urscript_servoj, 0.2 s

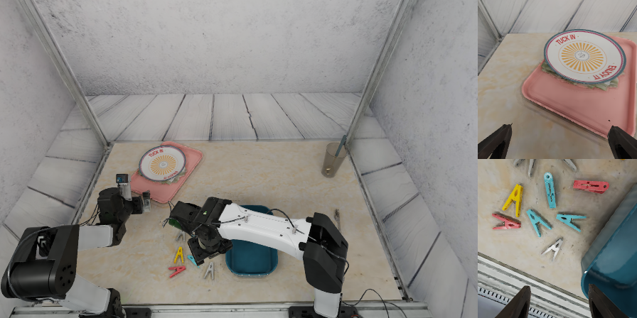R joints 67 104 89 -68 3 38, 153 28 133, 10 9 -99, 47 -88 -4, 59. L joints 3 88 26 34 0 1, 390 326 89, 89 5 -45, 4 -100 -2, 93. Camera -153 -57 875, 67 0 -74, -1 -100 0
servoj([1.1638, 1.8152, 1.5532, -1.1915, 0.0497, 0.6573]) # right
rq_move(94) # right
servoj([0.0535, 1.5321, 0.4555, 0.5926, 0.0002, 0.0238]) # left
rq_move(2) # left

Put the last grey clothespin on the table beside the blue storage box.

servoj([1.1380, 1.7894, 1.5995, -1.2600, 0.0844, 0.5081]) # right
rq_move(92) # right
rq_move(0) # left
